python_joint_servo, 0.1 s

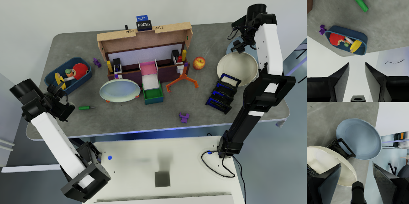R joints -10 106 112 -63 18 -35, 443 -444 239, 42 -41 -81, 19 -83 52, 58. L joints 39 48 56 -52 13 160, 222 428 223, 66 27 -71, -66 66 -36, 30. Camera -150 31 819, 47 -1 -88, -5 -100 -1
right.servo_j([-0.179, 1.848, 1.960, -1.102, 0.318, -0.602])
right.gripper.move(0.058)
left.servo_j([0.676, 0.839, 0.972, -0.902, 0.221, 2.800])
left.gripper.move(0.030)

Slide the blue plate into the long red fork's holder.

right.servo_j([-0.275, 1.904, 2.012, -1.028, 0.226, -0.689])
right.gripper.move(0.059)
